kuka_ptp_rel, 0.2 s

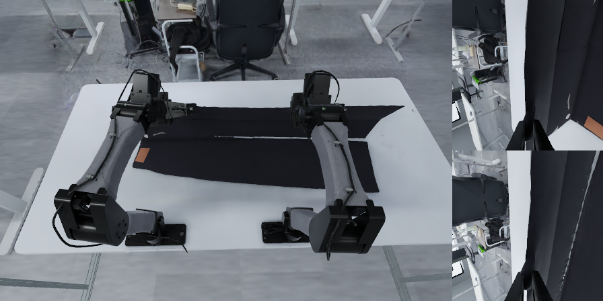R joints -3 66 68 -44 4 86, 336 -249 254, 73 -9 -68, -68 -3 -73, 10. L joints -9 72 70 -41 -1 82, 359 180 241, 71 -9 -70, -70 -2 -71, 10. Camera -180 -11 834, 53 0 -85, -2 -100 -1

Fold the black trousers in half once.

R: PTP_REL {A1 0.17, A2 -4.82, A3 -3.17, A4 -1.62, A5 0.24, A6 0.52}
R: GRIP(0.0)
L: PTP_REL {A1 -0.55, A2 -4.35, A3 -3.16, A4 -1.20, A5 -0.18, A6 0.30}
L: GRIP(0.0)
